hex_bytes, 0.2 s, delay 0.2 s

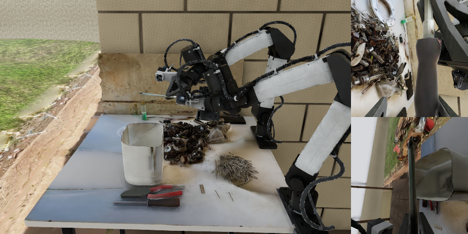R -23 310 946, -63 31 -71, -6 89 45, 11. L 84 338 920, -33 38 86, 12 -89 44, 59. Camera 546, 0 38 92, 100 0 0

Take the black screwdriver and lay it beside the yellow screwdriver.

800800800800800800FFF7F87F881880080080060F
